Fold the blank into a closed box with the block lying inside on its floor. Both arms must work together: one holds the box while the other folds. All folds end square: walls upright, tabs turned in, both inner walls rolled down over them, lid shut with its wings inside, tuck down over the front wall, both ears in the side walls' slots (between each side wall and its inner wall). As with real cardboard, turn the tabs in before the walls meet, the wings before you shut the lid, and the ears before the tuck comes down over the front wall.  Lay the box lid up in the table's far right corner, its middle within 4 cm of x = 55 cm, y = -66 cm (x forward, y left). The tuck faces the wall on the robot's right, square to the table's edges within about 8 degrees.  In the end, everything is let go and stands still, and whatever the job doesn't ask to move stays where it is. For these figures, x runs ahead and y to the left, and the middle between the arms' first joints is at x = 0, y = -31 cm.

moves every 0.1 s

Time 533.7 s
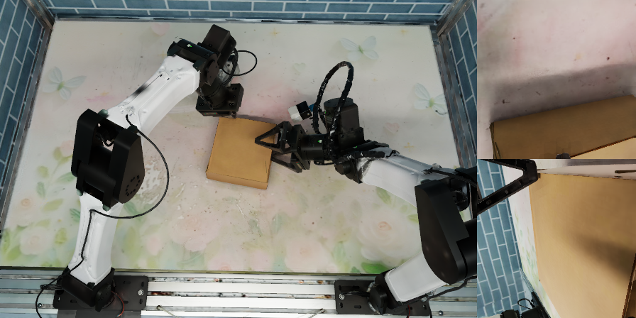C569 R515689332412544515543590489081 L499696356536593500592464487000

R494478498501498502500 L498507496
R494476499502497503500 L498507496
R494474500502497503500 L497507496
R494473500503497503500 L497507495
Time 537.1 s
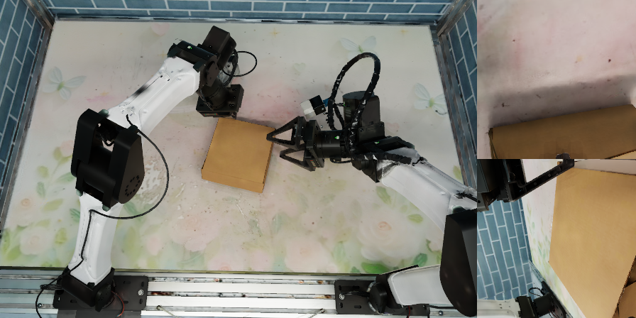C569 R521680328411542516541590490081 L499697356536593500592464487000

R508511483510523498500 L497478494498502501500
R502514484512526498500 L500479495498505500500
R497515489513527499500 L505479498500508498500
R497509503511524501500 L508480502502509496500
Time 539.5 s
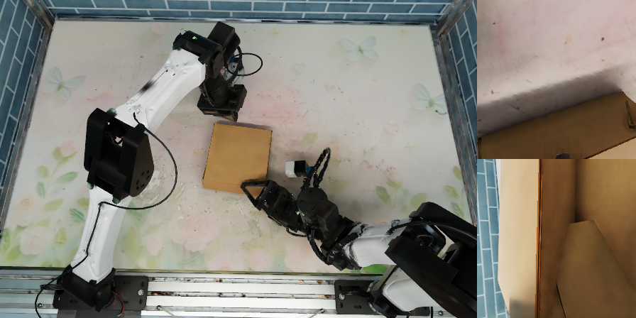C569 R508699309425542550543590490081 L500695354534593490591464480000

R496496509501505502500 L499495499
R497496508501504502500 L499495499
R498496506501503502500 L499495499
R499497503 L499496499
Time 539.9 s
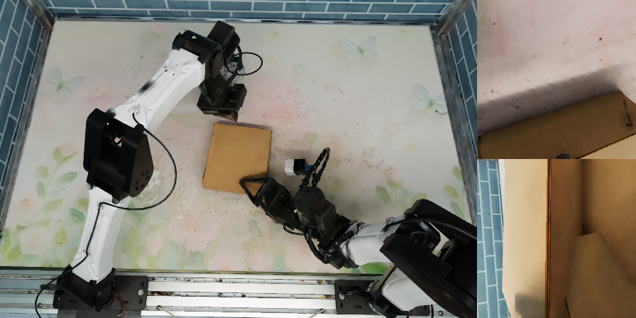C569 R507699311426541553542590489081 L500694354535593491591464480000

R499498501 L499498499
R500498501
L499502498
L499502499
L500502499
L499502499
L500502499
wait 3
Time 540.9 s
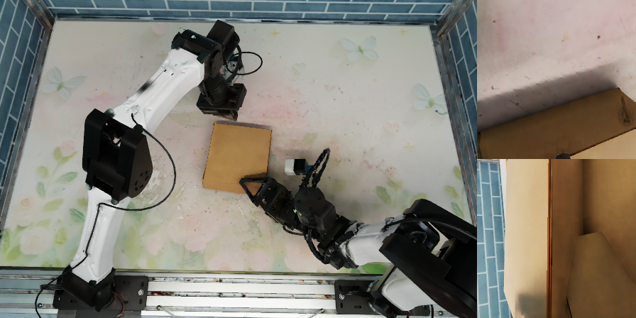C569 R507698311426540554541590489081 L500694353535593491591464480000

hold
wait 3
L500500499500497501500
L500500498500495501500
L501499496501492502500
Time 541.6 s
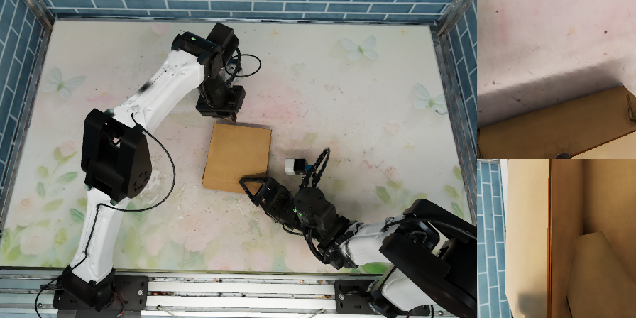C569 R507698311426540554541591489081 L499695352534594489592465483000

L502497497502491502500
L503497498503493501500
L502499499503495500500
L500501500503496500500
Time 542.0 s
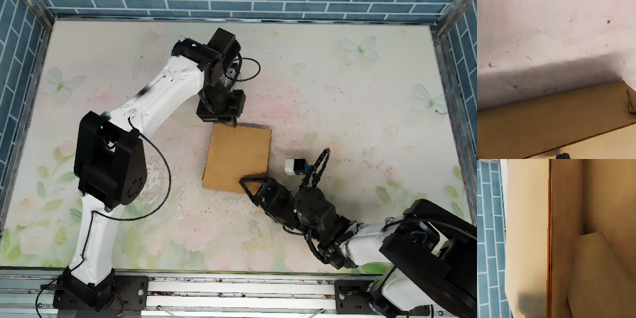C569 R507698311426540554541591489081 L499695349533594491593466488000

L499501502503497500500
L501499505503498500500
L502498506503499500500
L502498505
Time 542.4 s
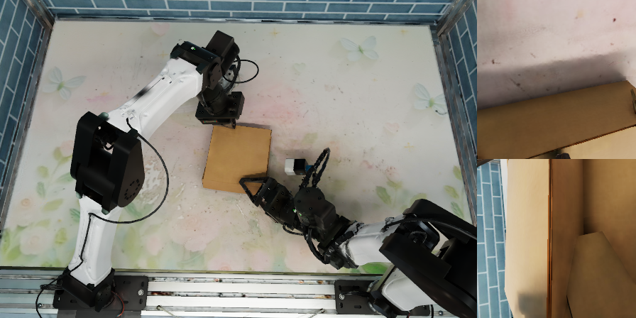C569 R507698311426540554541591489081 L499695349533594492593466489000

L501498505
L501498504
L501498503
L501498502
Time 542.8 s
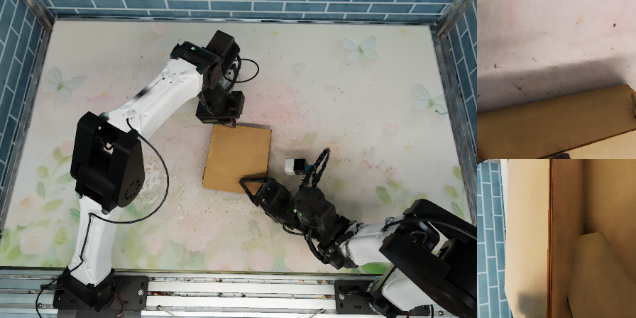C569 R507698311426540554541590489081 L499695349533594494594467489000

L501498501
L501498501
L501498501
L501498501
L501498501
hold
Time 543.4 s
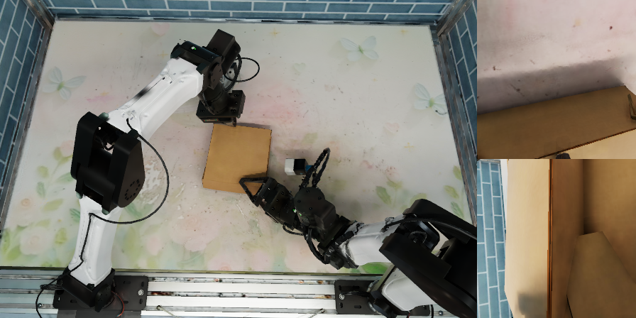C569 R507698311426540554541590489081 L499695350533594494594466489000

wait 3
L499503500
L500506500
L500508501
L500511501
L500511500
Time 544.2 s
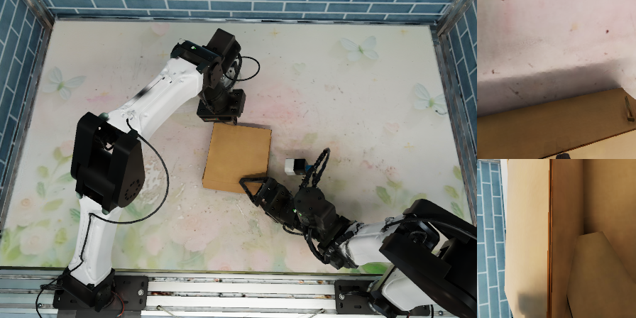C569 R507698311426540554541590489081 L500695351534594496593466488000

L499511498
L498511497
L497511496
R500498498 L497510496
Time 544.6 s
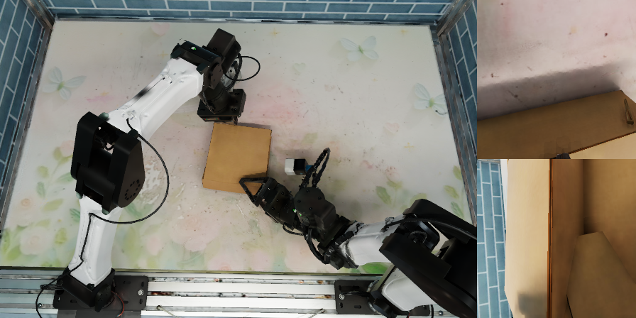C569 R507698311426540554541591489081 L500695351534594496593466488000

R500496495 L497510496
R501493493 L497510496
R502493490 L498509496
R504495491498500497500 L498507497
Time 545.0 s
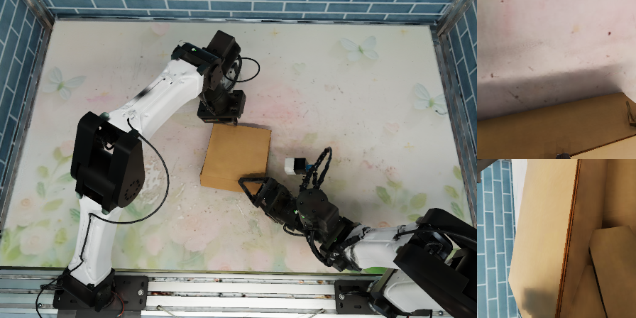C569 R506693310424536554538592492081 L500696350534594496593466488000

R505496493497501496500 L498506497
R505497494496502496500 L498506498
R505497495496502495500 L498506498
R503495498496502495500 L498506498
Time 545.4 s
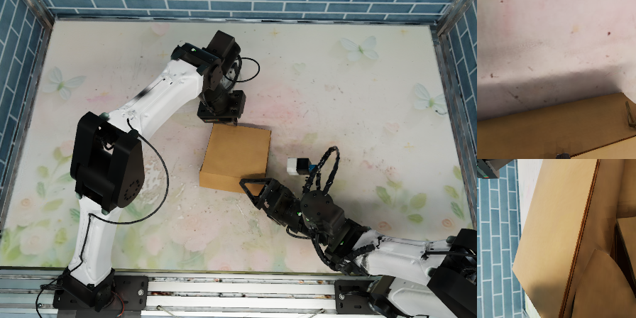C569 R507688308424536553539592493081 L500696351534594496593466488000

R502491502496502496500 L498505498
R502490502497502497500 L498505498
R504489501497502497500 L498505498
R503490503497502497500 L498505498
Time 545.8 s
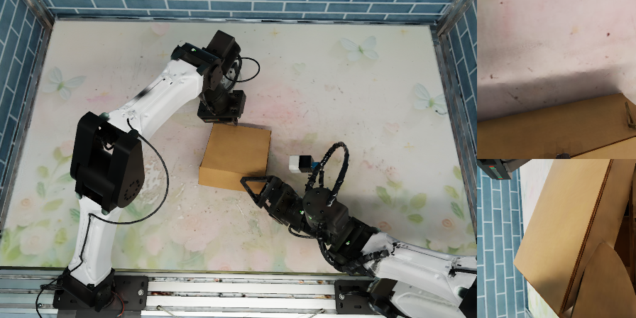C569 R508684308424537553539592492081 L500696351534594496593465488000

R501491505497502497500 L499505497
R499493505497502497500 L499505498
R498494506497501498500 L499505498
R498491506 L499505499
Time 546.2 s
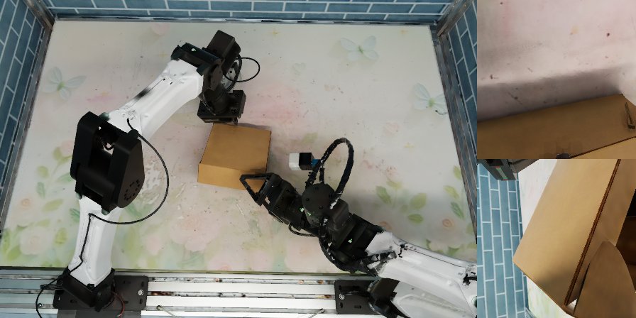C569 R507682308425539553541591491081 L500696351534594496593465488000

R498490507 L499504498
R497488506 L499504498
R497489506 L499504499
R497491505 L499504499
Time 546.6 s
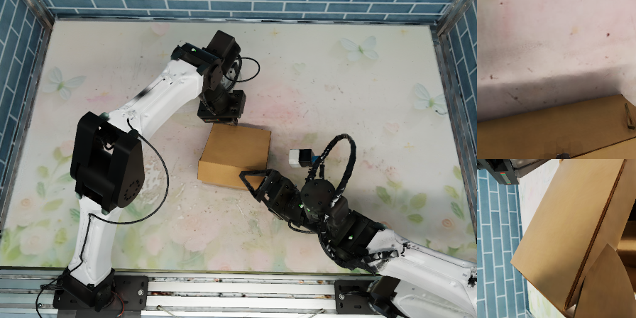C569 R507680309425541553542590490081 L500696351534594496593465488000

R498492504 L499504499
R498493503 L499504498
R498493503 L499504498
R498493503 L499504499
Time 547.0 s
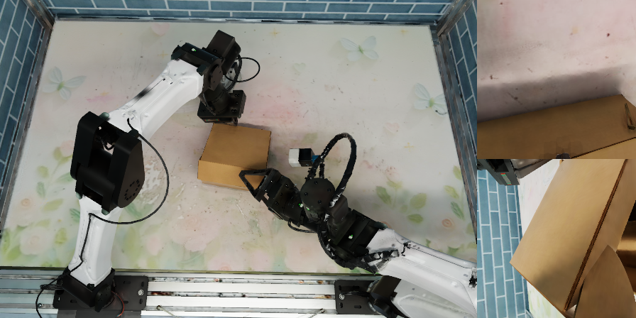C569 R507680309426541553542590489081 L500696351534594496593465488000

R498494503 L499504499
R499495502 L499503498
R499498501 L499503498
L499503498
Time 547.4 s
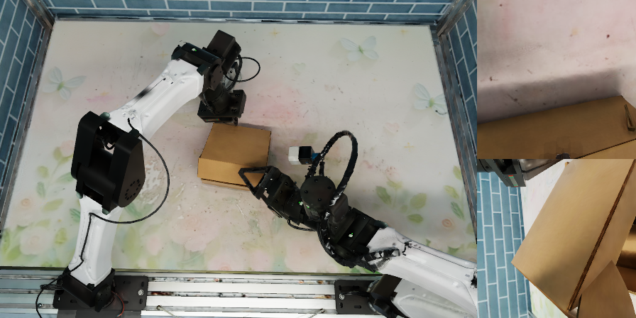C569 R507678310426540553542590490081 L500696351534594496593465488000

L499503498
L499503498
L499503498
L498503498
L496492498
L494481499
L493468501
